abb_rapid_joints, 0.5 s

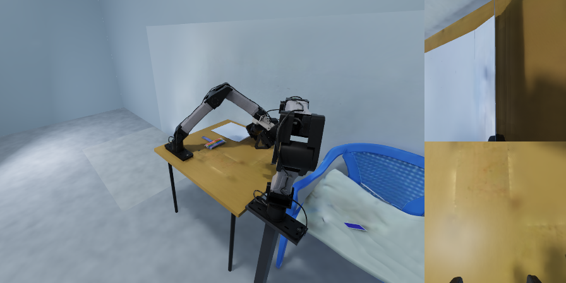R joints 27 59 53 -62 -34 -55, 143 -124 182, 0 64 -77, 100 -1 -1, 49. L joints -41 134 101 -55 -48 -28, 423 114 40, 51 55 -66, -3 -76 -65, 1. Camera -496 -509 598, 59 64 -49, 73 -68 0
T_ROB_R: MoveAbsJ [27.1,58.8,52.6,-62.2,-33.6,-55.2], vmax, fine, tool0;
T_ROB_R: g_MoveTo 49.2;
T_ROB_L: MoveAbsJ [-40.7,134.0,101.1,-55.0,-47.8,-27.6], vmax, fine, tool0;
T_ROB_L: g_MoveTo 0.6;

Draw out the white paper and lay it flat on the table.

T_ROB_R: g_MoveTo 50.3;
T_ROB_L: MoveAbsJ [-41.3,134.8,102.8,-56.1,-47.1,-28.5], vmax, fine, tool0;
T_ROB_L: g_MoveTo 28.2;
